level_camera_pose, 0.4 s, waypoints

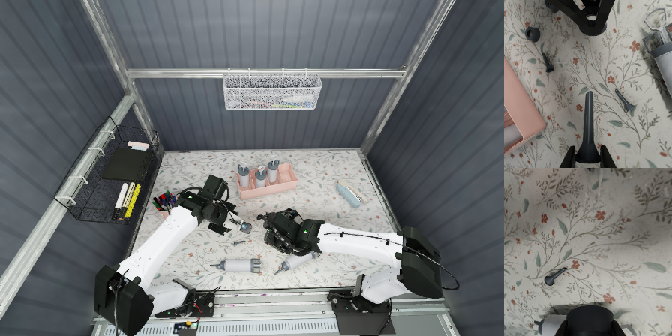R 66 792 321, -36 87 34, 83 47 -31, 31. L -61 718 351, 46 87 18, -38 38 -84, 19. Camera 900, 0 77 64, 100 0 0
R517698330464587534583547469031 L485680338546587518462538416019

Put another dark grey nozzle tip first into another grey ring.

R514683331443559558573568503020 L489661333544581538455557431006
